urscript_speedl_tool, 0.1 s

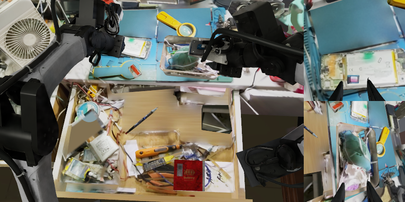R 105 581 350, -49 75 45, 17 -42 89, 31. L -175 663 461, 18 85 49, 94 0 -35, 35. Camera 700, -9 93 37, 100 9 0

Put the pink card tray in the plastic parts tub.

speedl(in_tool([0.000, 0.000, 0.000, 0.00, 0.00, 0.00]), a=5) # right
rq_move(171) # right
speedl(in_tool([-0.004, 0.001, 0.002, 0.00, 0.00, 0.00]), a=5) # left
rq_move(154) # left
